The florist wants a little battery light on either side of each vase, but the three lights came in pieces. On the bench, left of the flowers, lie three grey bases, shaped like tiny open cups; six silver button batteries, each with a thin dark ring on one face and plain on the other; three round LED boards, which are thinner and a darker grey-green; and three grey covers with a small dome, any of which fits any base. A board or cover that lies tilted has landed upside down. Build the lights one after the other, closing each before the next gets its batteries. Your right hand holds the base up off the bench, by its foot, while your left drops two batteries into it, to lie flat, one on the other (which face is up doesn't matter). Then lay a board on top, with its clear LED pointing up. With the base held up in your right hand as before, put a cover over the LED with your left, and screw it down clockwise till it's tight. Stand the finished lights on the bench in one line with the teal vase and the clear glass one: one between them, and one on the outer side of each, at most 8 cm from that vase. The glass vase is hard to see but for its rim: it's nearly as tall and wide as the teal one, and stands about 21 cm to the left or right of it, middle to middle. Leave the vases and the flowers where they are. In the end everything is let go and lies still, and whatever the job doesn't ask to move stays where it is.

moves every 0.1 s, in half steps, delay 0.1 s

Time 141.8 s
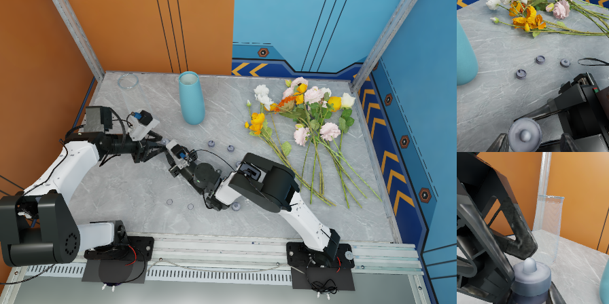C559 R455679362431485571573488568025 L456671359579549536546489412043

L507494513511502500500
L504492510511502500500
R500496497 L504492510508502500500
R500496497 L504492510508502500500
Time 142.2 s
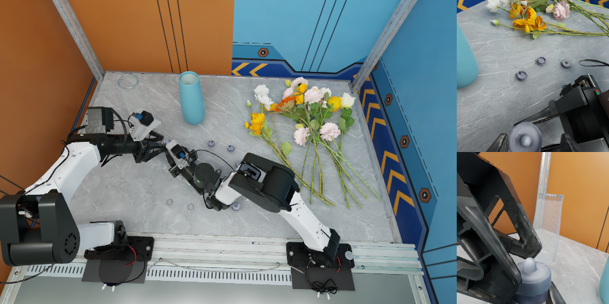C559 R455679362431485571573488568025 L456672359580549536546490412043

R501496499 L503490509508502500500
R500496497 L503490509508502500500
R500496497 L501492507507502502500
L501492504506500500500
